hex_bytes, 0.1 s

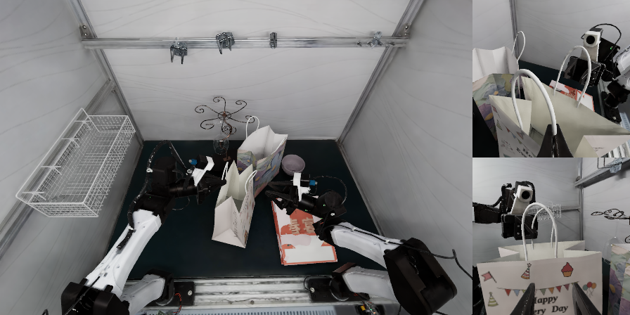R 118 602 379, -93 -20 31, 30 9 95, 38. L -42 573 386, 94 18 29, 31 -11 -94, 3. Camera 890, 0 76 65, 100 -1 0

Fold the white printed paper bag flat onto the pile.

80080080080080080097F804807803800800800FFF
